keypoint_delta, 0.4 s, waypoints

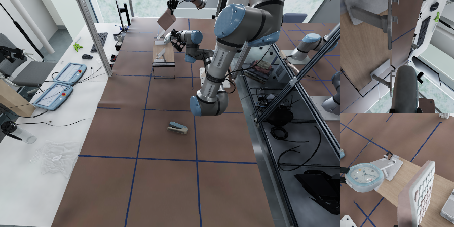R 7 568 1407, -14 87 -48, -57 32 76, 23. L 23 638 1169, -47 41 78, -70 -71 -4, 31. Camera 1007, 0 83 57, 100 0 0

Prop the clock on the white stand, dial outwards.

R476495482513539588531515549 L478488489531535501492488498
